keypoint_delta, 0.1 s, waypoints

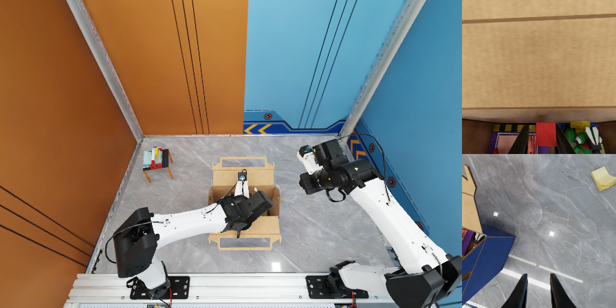R 253 639 414, -16 87 47, 94 -1 34, 26. L 26 718 412, 0 60 80, 100 3 -3, 26. Camera 875, -1 76 65, 100 1 0

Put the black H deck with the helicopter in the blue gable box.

R500501500495499498503499502 L501447497500496501509499501
